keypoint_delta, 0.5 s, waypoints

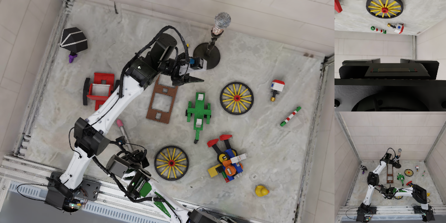R -138 1097 -23, -18 89 41, -90 2 -43, 29. L 116 921 249, 90 42 -11, 11 2 99, 34. Camera 1139, 0 99 13, 100 0 0

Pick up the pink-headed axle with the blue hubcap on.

R496499504492495506499493512 L500500500500500505500500496
